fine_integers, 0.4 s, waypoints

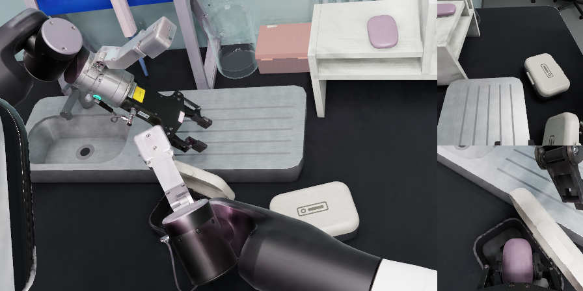R 394 94 38, 55 38 -74, 57 -82 0, 43. L 503 82 112, 1 -67 -74, -100 -2 0, 41. Camera -5 -189 760, 57 28 -77, 18 -96 -22
39447,9412,3775,-26281,-8163,-10109,4326,50311,8204,11243,18110,-17782,6985,4084

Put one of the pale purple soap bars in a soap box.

39593,9474,3534,-26221,-8255,-10085,5867,50279,8261,11202,18085,-17851,6969,3996
